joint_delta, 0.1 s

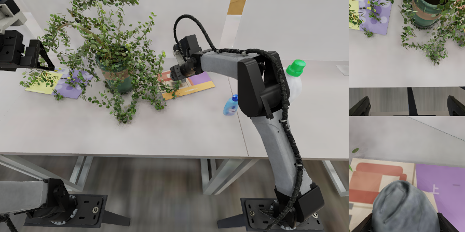R joints 27 145 118 -22 -1 -1, 573 -16 44, 59 31 -75, 47 -88 0, 72. L joints 13 77 97 -85 7 11, 272 352 311, 44 -2 -90, 1 -100 2, 93. Camera -47 -2 566, 58 1 -82, 2 -100 0

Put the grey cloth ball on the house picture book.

R498525506506505506460
